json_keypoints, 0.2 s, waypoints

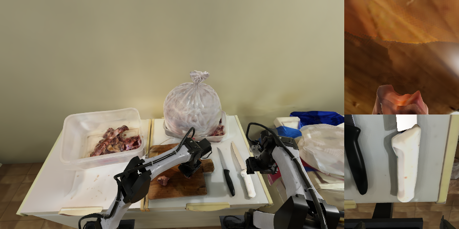R 200 -366 152, 1 -1 -100, -2 -100 1, 64. L 239 -66 80, 1 -1 -100, 66 -75 1, 32. Camera -89 6 886, 68 0 -74, -3 -100 -3
{"right": {"points": [198.8, -365.5, 271.8, 200.8, -324.4, 151.6, 198.9, -408.1, 152.0]}, "left": {"points": [238.5, -64.3, 199.9, 256.3, -85.4, 80.3, 222.3, -46.4, 79.5]}}

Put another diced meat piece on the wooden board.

{"right": {"points": [198.6, -365.4, 271.6, 200.9, -324.3, 151.4, 198.9, -408.0, 151.9]}, "left": {"points": [235.7, -70.4, 173.2, 239.8, -75.5, 52.9, 226.7, -60.5, 53.5]}}
